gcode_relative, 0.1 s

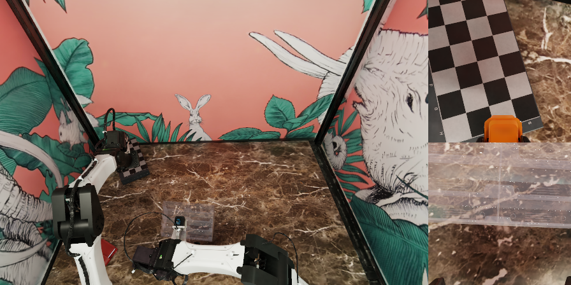R 191 95 72, 57 -6 -82, -8 -100 2, 87. L 542 340 113, 57 4 -82, 20 -98 8, 24. Camera -91 -18 893, 69 0 -73, -2 -100 -2

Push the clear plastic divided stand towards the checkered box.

T1 G91 G1 X0.0 Y0.0 Z0.0 A0.0 B0.0 C0.0 S87.7
T2 G91 G1 X0.3 Y0.8 Z-1.1 A0.2 B0.1 C-0.1 S18.1
